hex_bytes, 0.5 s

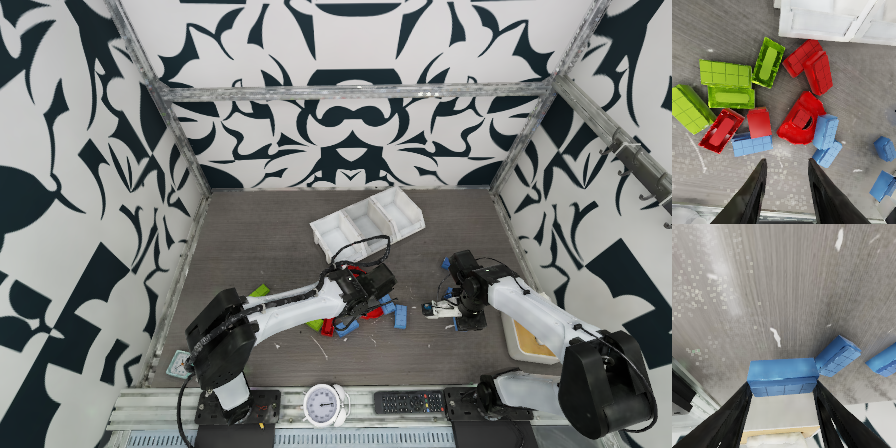R 343 815 302, 16 99 7, 3 -7 100, 60. L 53 778 321, 10 94 34, 87 -25 44, 43. Camera 884, 0 79 61, 100 1 0

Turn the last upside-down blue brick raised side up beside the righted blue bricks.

7EA7FB8978367B07A76C07EC7DF8668758377E28B6
